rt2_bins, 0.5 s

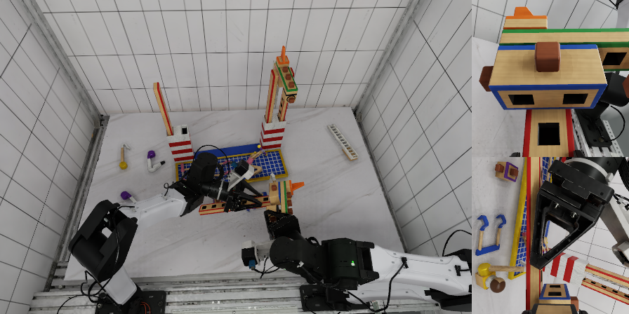R 158 -100 255, 79 36 -50, 43 24 87, 31. L 239 -79 191, -24 -95 -18, -91 15 40, 31. Camera -99 -2 933, 55 -2 -83, -4 -100 0

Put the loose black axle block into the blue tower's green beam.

0 137 104 133 113 112 110 255 123 134 123 128 132 120 255
